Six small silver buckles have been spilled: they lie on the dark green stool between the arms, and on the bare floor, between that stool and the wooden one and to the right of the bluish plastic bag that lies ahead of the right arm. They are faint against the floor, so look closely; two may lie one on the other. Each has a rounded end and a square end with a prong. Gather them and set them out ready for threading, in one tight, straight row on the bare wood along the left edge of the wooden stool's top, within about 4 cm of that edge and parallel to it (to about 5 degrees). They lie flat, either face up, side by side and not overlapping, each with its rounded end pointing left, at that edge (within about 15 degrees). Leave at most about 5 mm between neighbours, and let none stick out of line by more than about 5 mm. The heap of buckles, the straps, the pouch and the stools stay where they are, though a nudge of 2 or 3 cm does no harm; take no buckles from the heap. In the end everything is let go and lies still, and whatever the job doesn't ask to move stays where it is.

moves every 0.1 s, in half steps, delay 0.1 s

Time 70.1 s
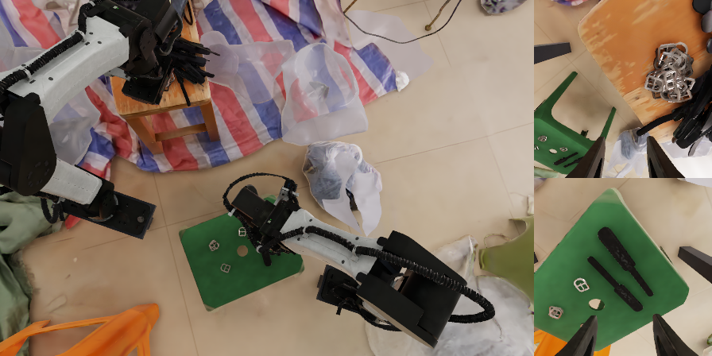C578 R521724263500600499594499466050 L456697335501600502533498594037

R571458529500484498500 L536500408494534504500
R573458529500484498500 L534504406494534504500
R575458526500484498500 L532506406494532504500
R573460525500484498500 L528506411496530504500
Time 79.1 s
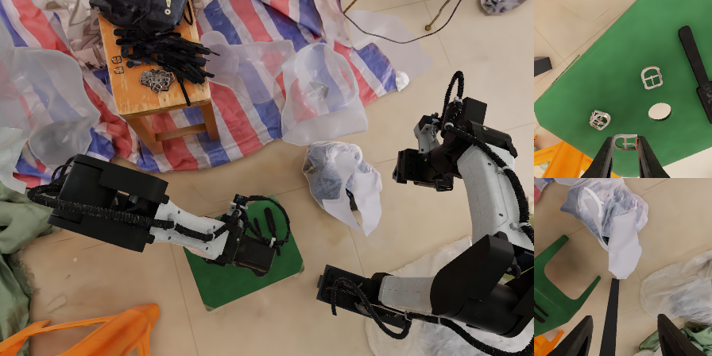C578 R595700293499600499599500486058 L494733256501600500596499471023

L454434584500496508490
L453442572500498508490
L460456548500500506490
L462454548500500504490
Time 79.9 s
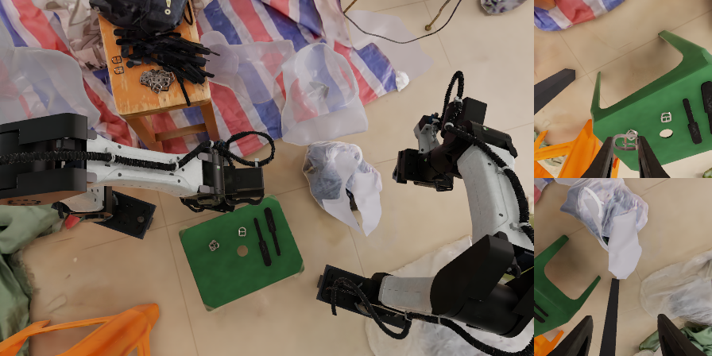C578 R595700293499600499599500486058 L486717284500600500599500485022

L460456548498500504490
L457448562498498500490
L468452548
L468454546500500498490
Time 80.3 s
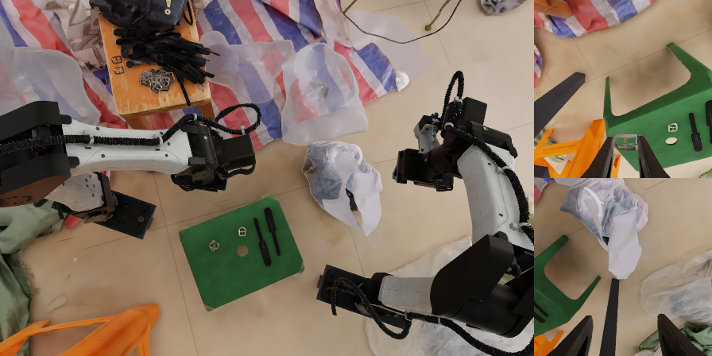C578 R595700293499600499599500486058 L481714294499600500599501490022

L466454548500500500490
L461448564500496498490
L474450549
L474450549502500496490
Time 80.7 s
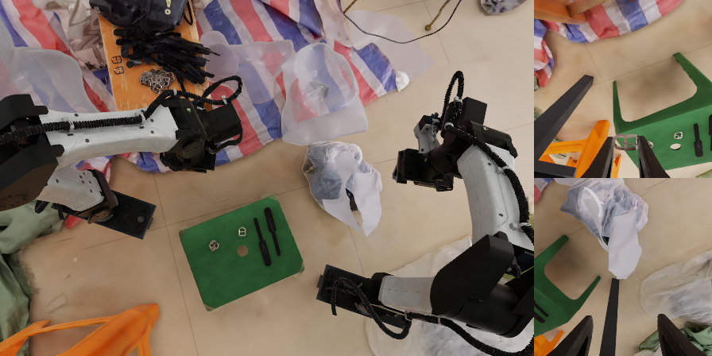C578 R595700293499600499599500486058 L475711301497600499600503494022

L468452552502500496490
L459450566502496496490
L470454551
L470458547504502494490
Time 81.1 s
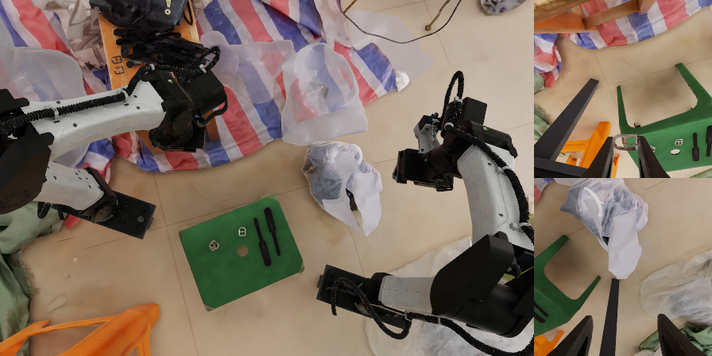C578 R595700293499600499599500486058 L469708311497600498600503499022

L462460552504502496490
L453458564504498496490
L468460552504500494490
L466466548504502496490
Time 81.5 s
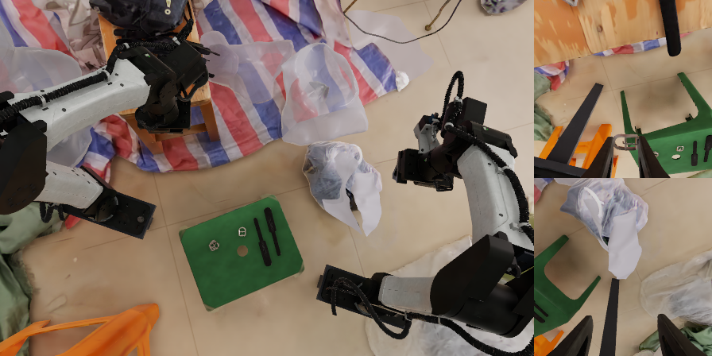C578 R595700293499600499599500486058 L461705321498600498600502504022

L458474548502502498490
L445476559500496498490
L460478546
L462484544502502498490
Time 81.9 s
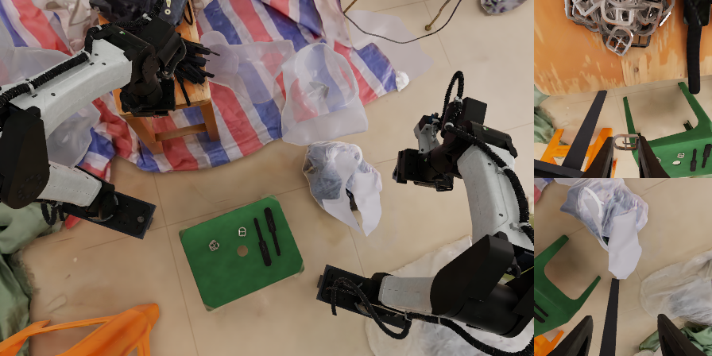C578 R595700293499600499599500486058 L453704329499600498600501509022

L456488546502502498490
L445492557502496498490
L460490550
L462494552506500498490
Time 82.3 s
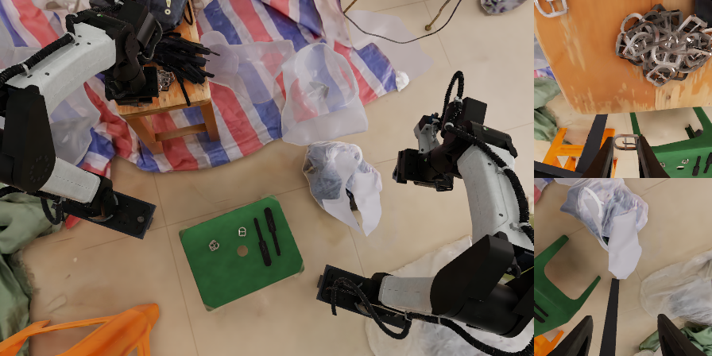C578 R595700293499600499599500486058 L444705335498600496599502513022

L461500556508500496490
L453504564510496496490
L467498556512498495490
L478498553512500497490
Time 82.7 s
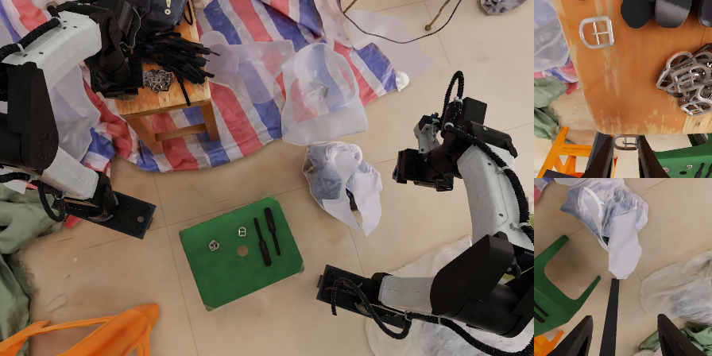C578 R595700293499600499599500486058 L436708339499600493598503517022

L484498551514500497490
L482500551512498497490
L482498547512498497490
L488494545512498497490
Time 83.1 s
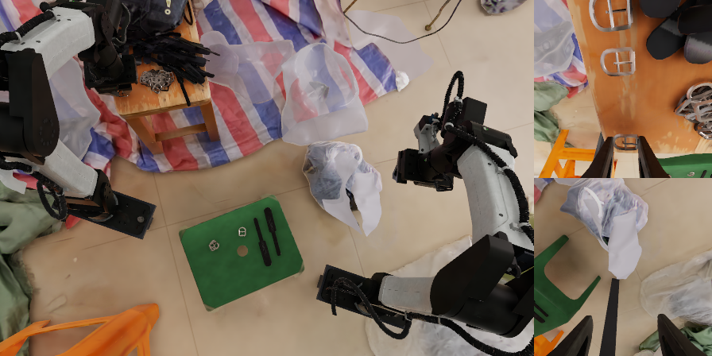C578 R595700293499600499599500486058 L432711343499600493598502518022

L494490540512500497490
L498490538512498497490
L498492538512498497490
L498494538512496497490
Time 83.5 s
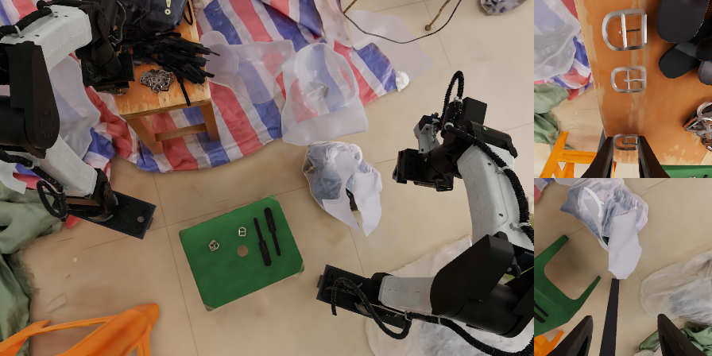C578 R595700293499600499599500486058 L430713345499600494598502519022

L498494540510496498490
L498492538510496498490
L500488536512496497490
L501488530510498500490
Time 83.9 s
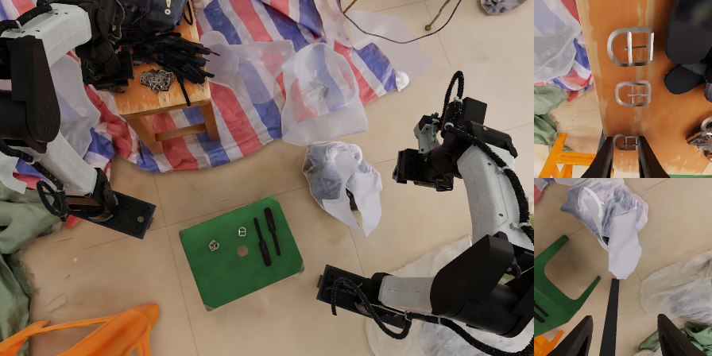C578 R595700293499600499599500486058 L430714346499600494598502521022

L503488528510498500490
L503488526510498500490
L503488526510498500490
L503488524508498498490
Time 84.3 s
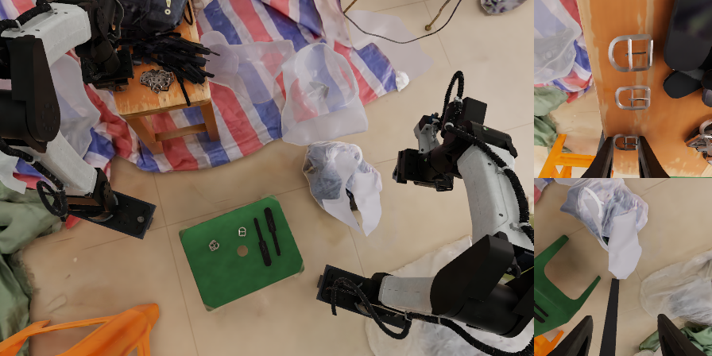C578 R595700293499600499599500486058 L429714348500600495598501521022

L503490518506498500490
L502494508
hold
hold
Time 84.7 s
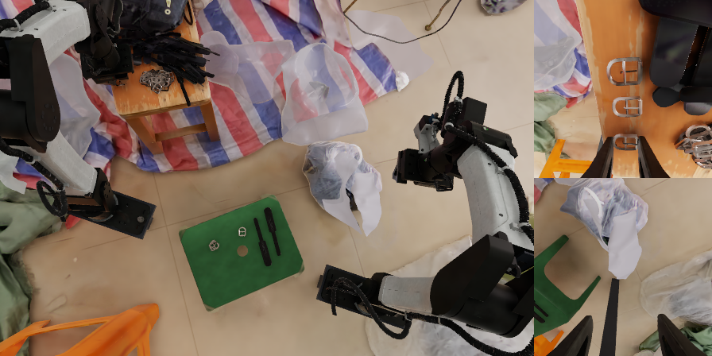C578 R595700293499600499599500486058 L430712350500600499598501521022

hold
L502502502
L500506506500496498490
L500508510
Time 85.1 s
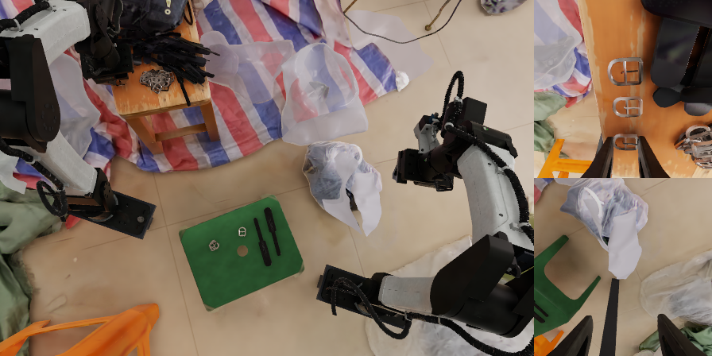C578 R595700293499600499599500486058 L430713350500600499598501522022

L501508514500496500490
L501504516
L499502516
L499500512
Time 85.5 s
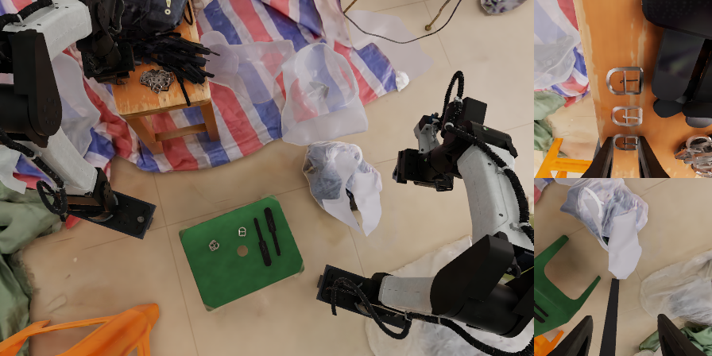C578 R595700293499600499599500486058 L430714352500600498597501523022

L499500512
L497500512
L495500514
L495500512
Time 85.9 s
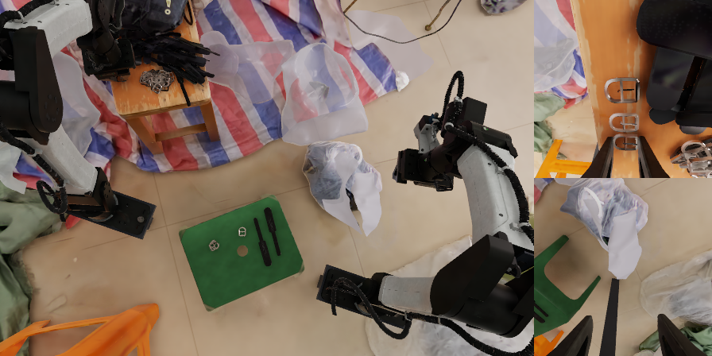C578 R595700293499600499599500486058 L430714354500600499597501524022

L494500510
L494500506
L494500504
L494500502
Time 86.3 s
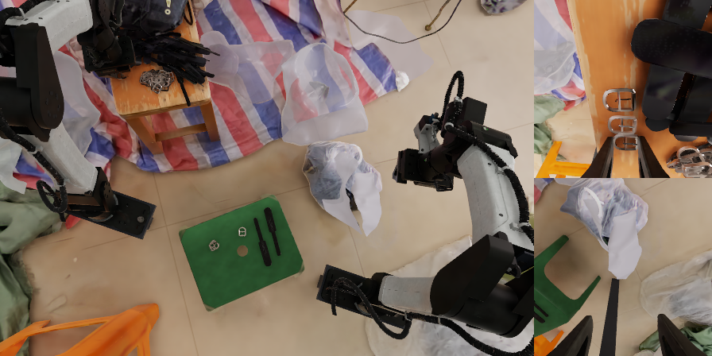C578 R595700293499600499599500486058 L430714356500600499597500524022

L494500500
L494502498
L494502498
L494502498
L496500498
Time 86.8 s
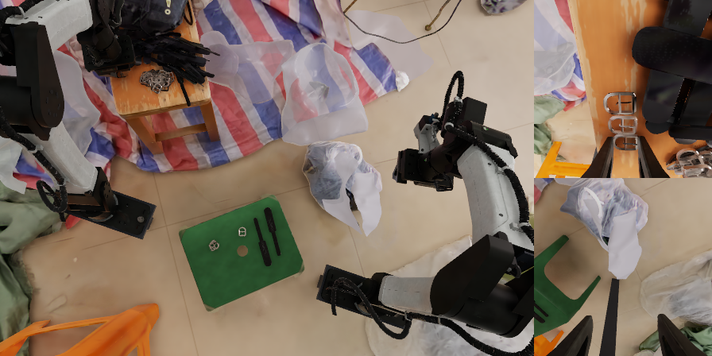C578 R595700293499600499599500486058 L429714356500600499597500524022

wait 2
L500500494
L500500494
L500500494
L500500494
L500500496
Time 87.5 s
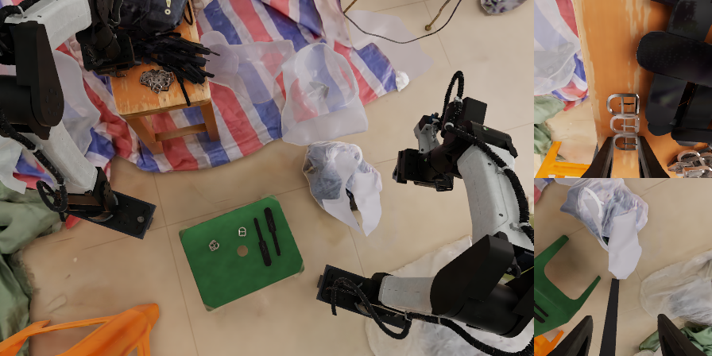C578 R595700293499600499599500486058 L429714356500600499597500525022

hold
hold
hold
hold
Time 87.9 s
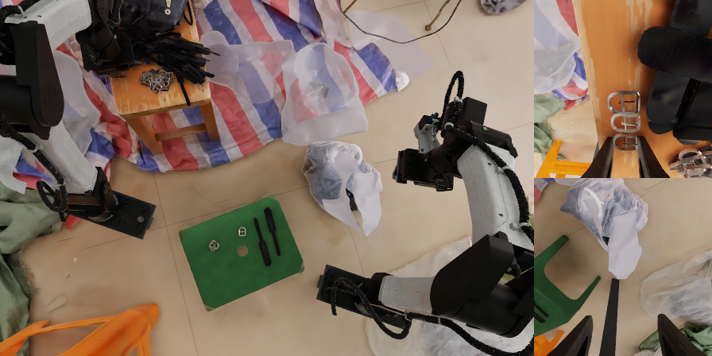C578 R595700293499600499599500486058 L429714356500600499597501524022

hold
L500500500500500498514
L500500500500500498511
L500500500500500498510
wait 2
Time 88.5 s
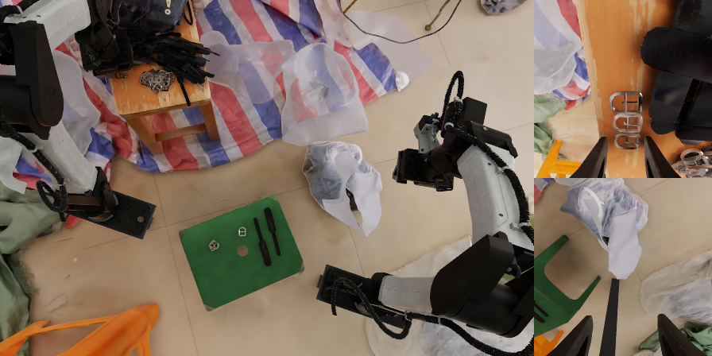C578 R595700293499600499599500486058 L429714356500600499597501524033

hold
L502496502
L500492502
L500486502
L500482502
L512470489500512500500
L521460479500522500500
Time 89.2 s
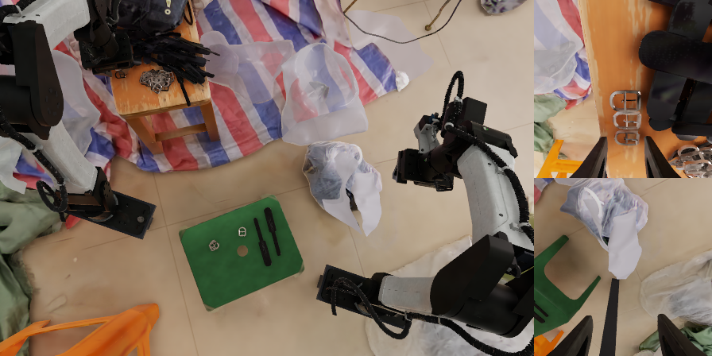C578 R595700293499600499599500486058 L429712356500600498597501524033

L540452460502532500500
L556442449506536500500
L557444445506536500500
L557462429500534500505
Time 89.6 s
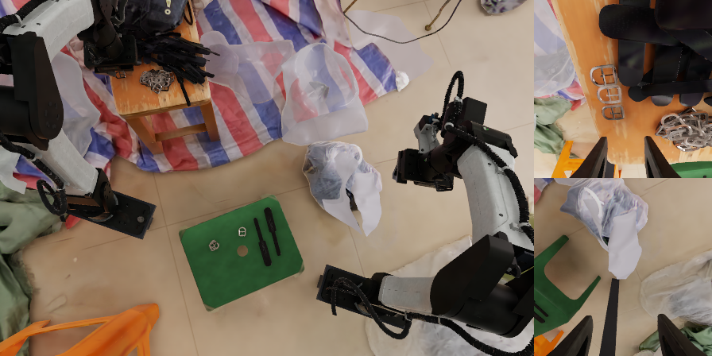C578 R595700293499600499599500486058 L434706353500600499599500510033

L554476421496532500505
L558484415496534500500
L560484415498534500500
L560486419500534500500
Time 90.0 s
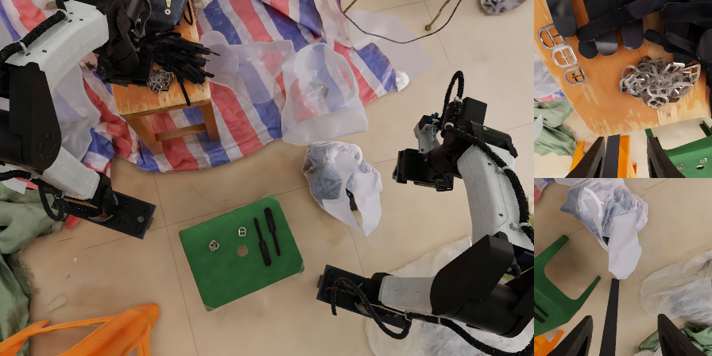C578 R595700293499600499599500486058 L442702344499600499600501494038

L556490419500532500500
L554498419500532500500
L554502419500530500500
L552506419500528500500
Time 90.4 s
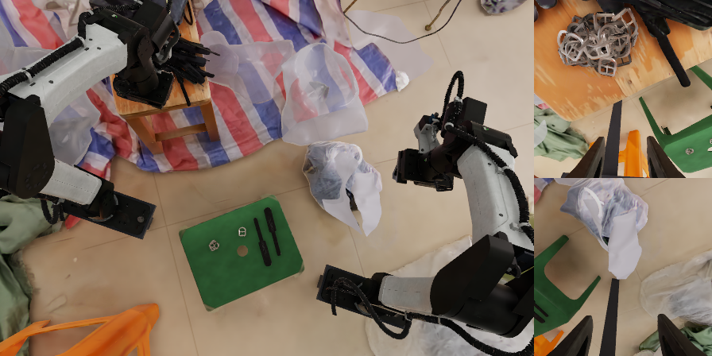C578 R595700293499600499599500486058 L454701332499600499596501471038

L552508421502526500506
L550512422502526500506
L551514426502524498500
L551518430504524498500
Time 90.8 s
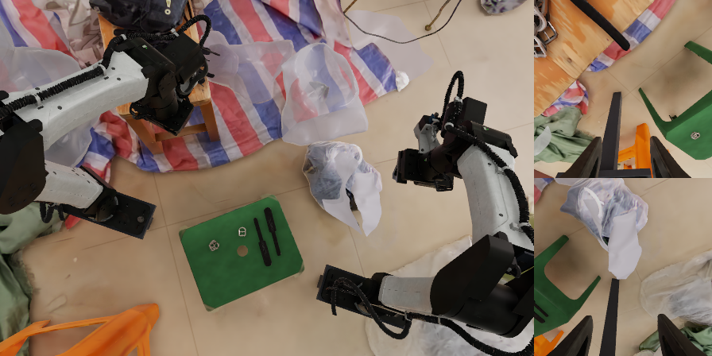C578 R595700293499600499599500486058 L463702320497600497588501452043

L553520433504522496500
L555522437506522494500
L557526439506522492500
L557532437506522492500
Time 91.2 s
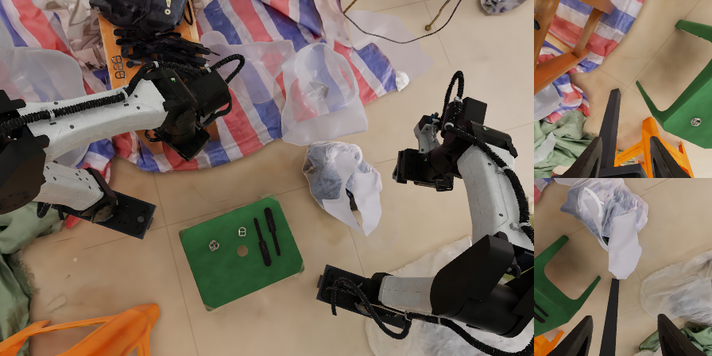C578 R595700293499600499599500486058 L471705308496600497577502437043

L557538437504522494500
L557544437504522494500
L557546439502522494500
L555546439502522494500
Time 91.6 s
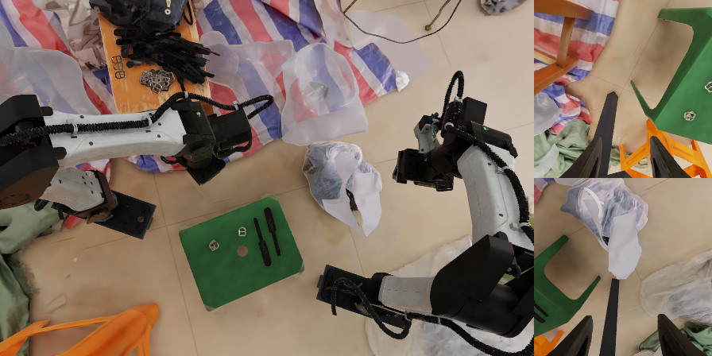C578 R595700293499600499599500486058 L480709298496600499565502424043

L555546437502524494500
L557546437502524492500
L561544439502524490500
L565546439501524488500
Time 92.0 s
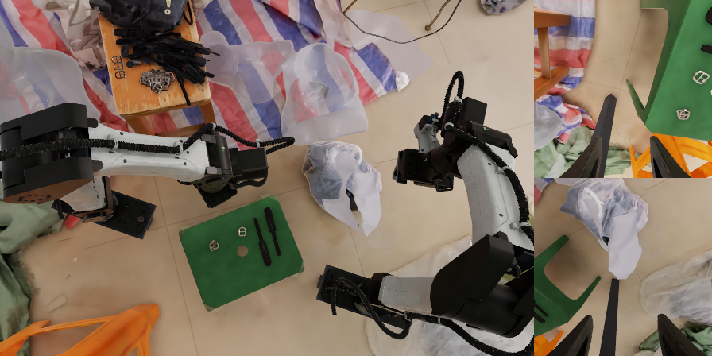C578 R595700293499600499599500486058 L486716287493600499551503414043

L569544439501526486500
L573542438501526486500
L573544438501528486500
L569544443499530486500
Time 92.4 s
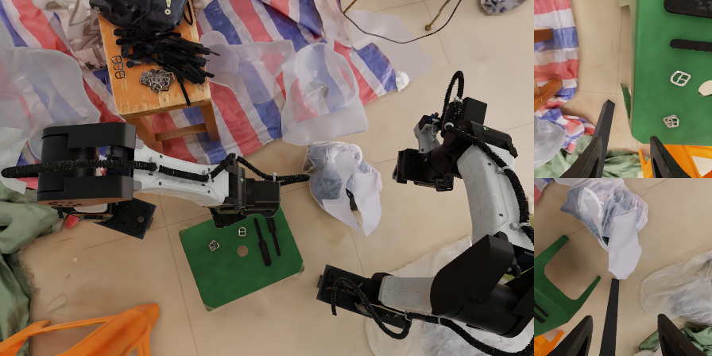C578 R595700293499600499599500486058 L492724278492600500536503407043

L560540447499528486500
L544526464499522486500
L541522468499520488500
L537520472497518488500
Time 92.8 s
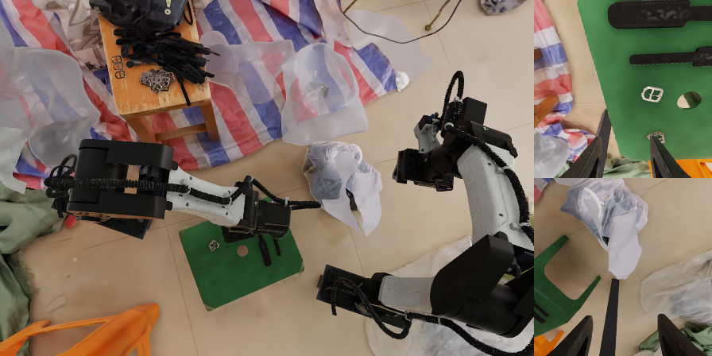C578 R595700293499600499599500486058 L498730271494600501524502403043

L537524470498520490500
L531522473498518490500
L529518475500516490500
L525510481500512490500
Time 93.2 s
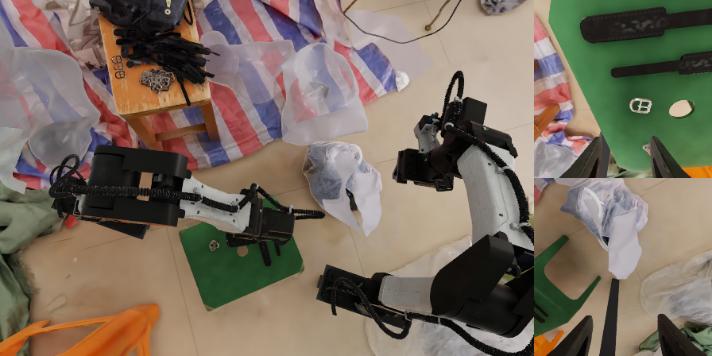C578 R595700293499600499599500486058 L500734268495600501516502401043

L523510483500512490500
L521514483498514492500
L521518483498518492500
L521520481500520492500
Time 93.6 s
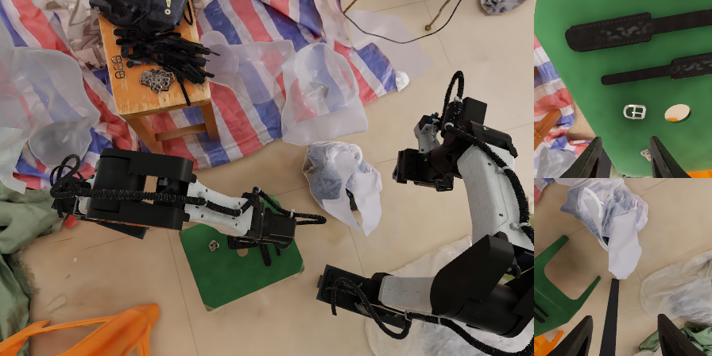C578 R595700293499600499599500486058 L502735267495600501511501401043

L519514483500516492500
L519506485500510490500
L519502487498506490500
L518502489498504492500
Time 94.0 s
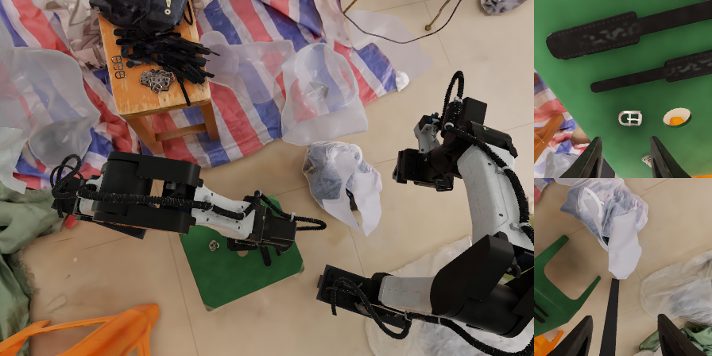C578 R595700293499600499599500486058 L502737266495600501505501400043

L516502489500504492500
L516502491500504492500
L512502491500502494500
L508502494
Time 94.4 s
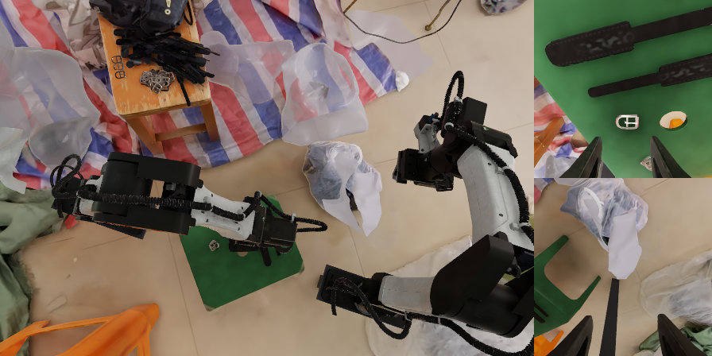C578 R595700293499600499599500486058 L503737265497600501504501400043

L504502498
hold
hold
hold
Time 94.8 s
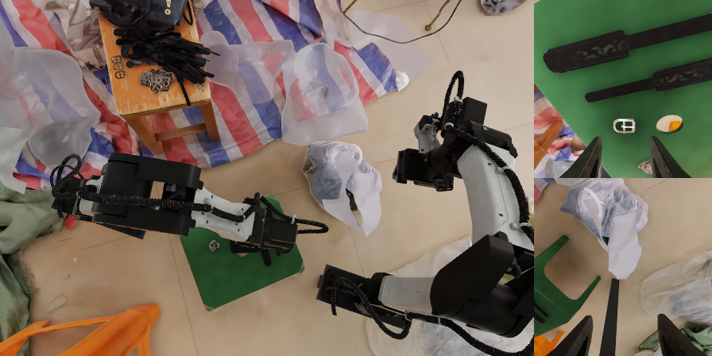C578 R595700293499600499599500486058 L504738265499600501504501400043

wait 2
L500506504
L500512506
L502510506
L502512506
L502514504
L502512504
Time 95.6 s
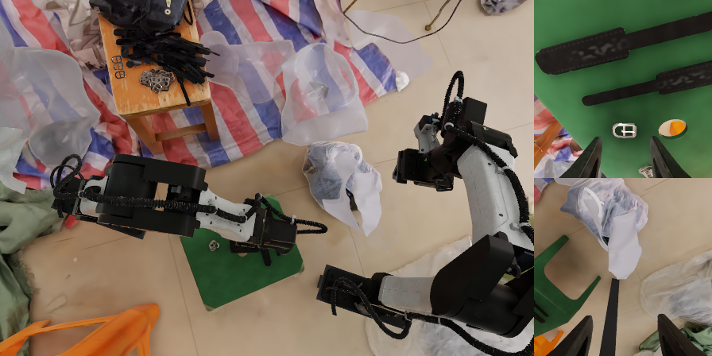C578 R595700293499600499599500486058 L504739265498600501504501400043

L500512504
L500512504
L498510504
L496510504
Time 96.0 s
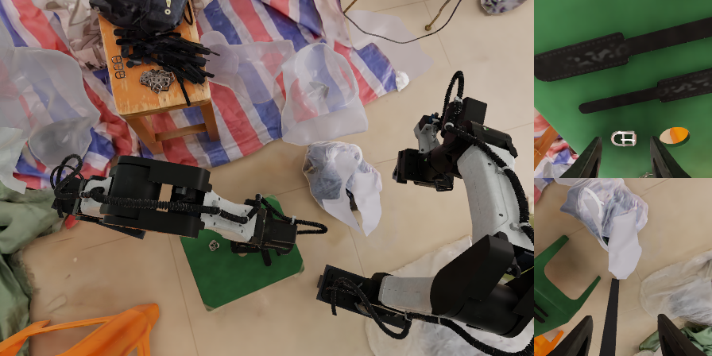C578 R595700293499600499599500486058 L505741265499600501504501400043

L496506504
L494504504
L494502504
L492502504
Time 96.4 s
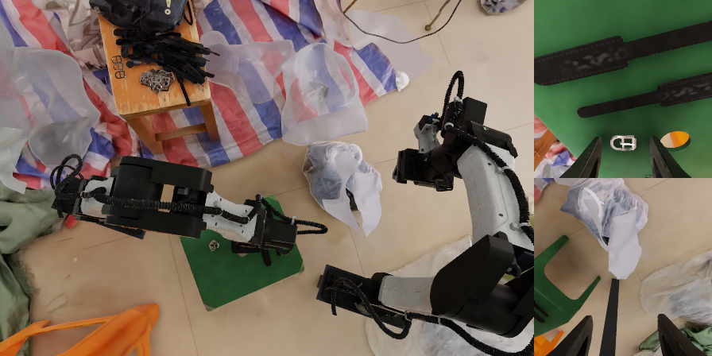C578 R595700293499600499599500486058 L505742265499600500503500400043

L492502504
L492502504
L492502504
L492502504
L494502504
L496502504
hold
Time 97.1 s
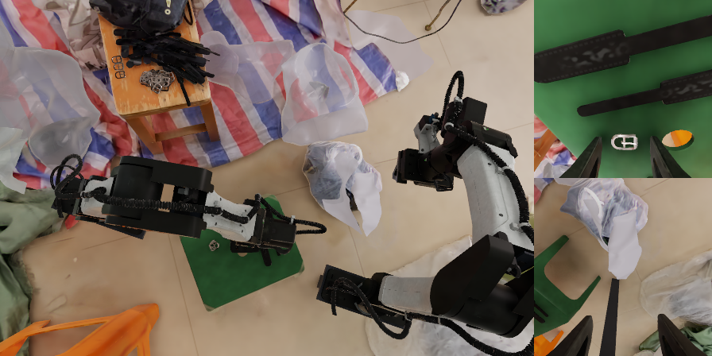C578 R595700293499600499599500486058 L504742265499600501503501400043

hold
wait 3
L500502500
L500504500
L500504500500498500460
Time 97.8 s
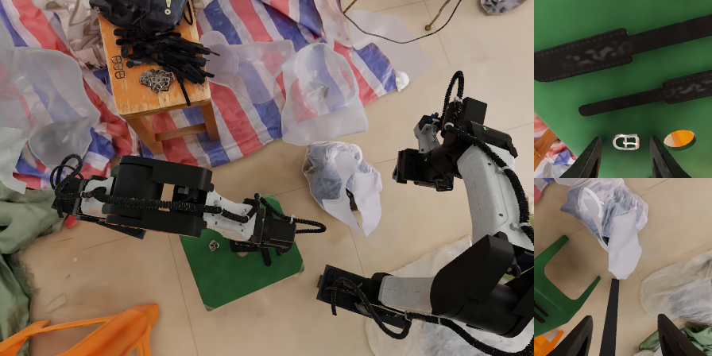C578 R595700293499600499599500486058 L504742265499600501503501400043

L500504500500500500460
L500504500500500500478
L498504500500500500478
L498504500500500502478
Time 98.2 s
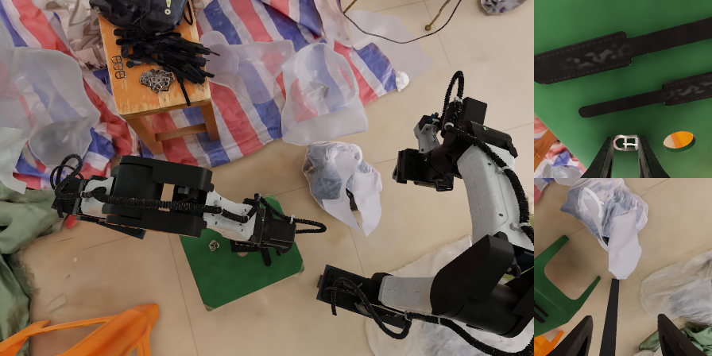C578 R595700293499600499599500486058 L505742265499600500503500400022

L498494500
L498486500
L491470512500486502490
L483454525500474502490
L466430552500460502490
L453408570500450500490
L444398583500446498490
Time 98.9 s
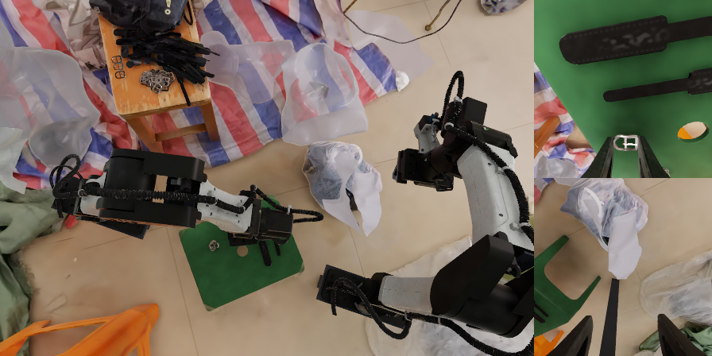C578 R595700293499600499599500486058 L501739271498600500514501401022

L436400589500444500490
L432416577500448504490
L433430565498454506490
L435438555498460506490
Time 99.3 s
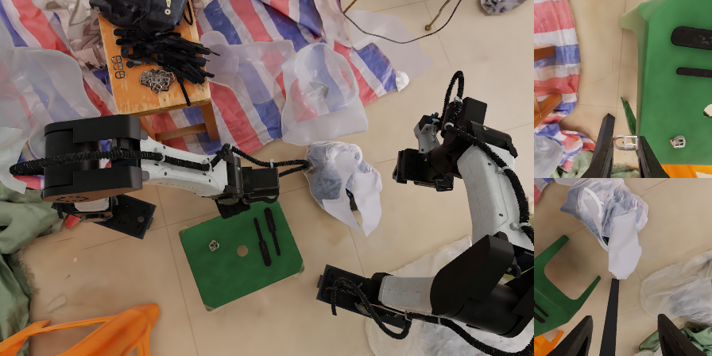C578 R595700293499600499599500486058 L495727284501600500538500408022

L449454532498472506490
L449454532498472504490
L446454539498470504490
L436446551498464504490
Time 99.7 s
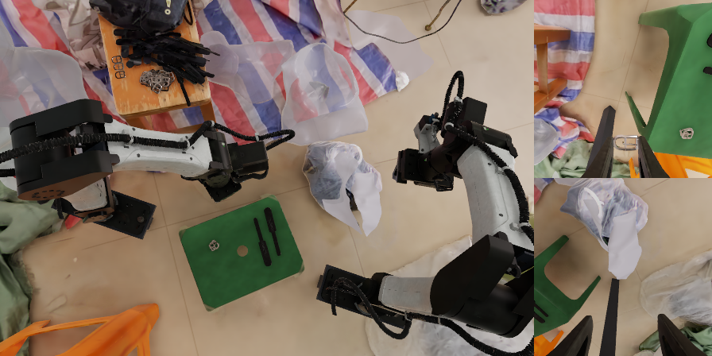C578 R595700293499600499599500486058 L488720293500600500554500416022

L452454536500472502490
L449456530500476502490
L444458535498474504490
L434454547498466504490
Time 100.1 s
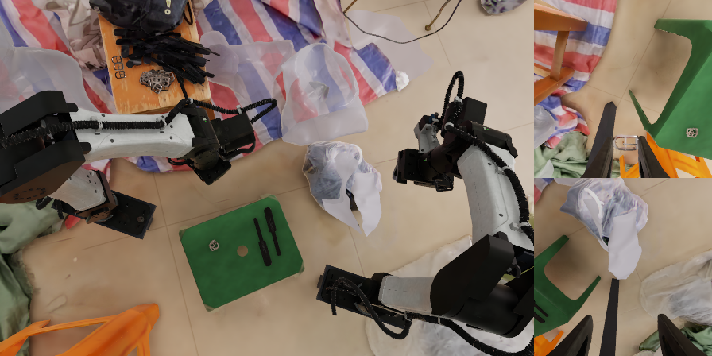C578 R595700293499600499599500486058 L481715302500600500567500426022

L449460532498476502490
L451460528498480502490
L448458535498478502490
L438454549500472500490
